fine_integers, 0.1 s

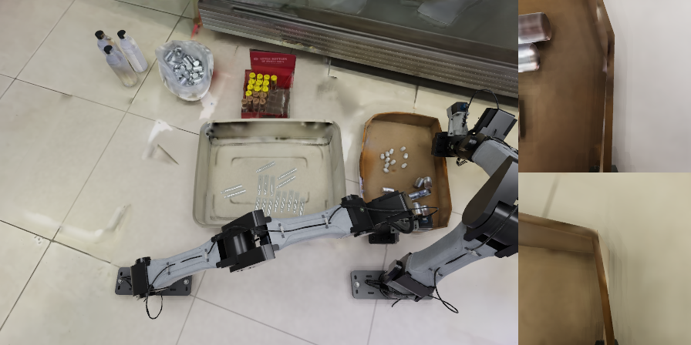R 403 -498 33, 55 -3 -83, -6 -100 -1, 4. L 144 -331 23, -1 -63 -77, -100 5 -3, 6. Camera -4 3 851, 35 4 -94, 1 -100 -3
40306,-49825,3329,29957,-857,9084,386,14418,-33145,2307,17702,-18858,6617,580

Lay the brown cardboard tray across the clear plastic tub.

40052,-49515,6238,29883,-377,9051,0,14041,-33027,5482,17512,-18886,6431,0
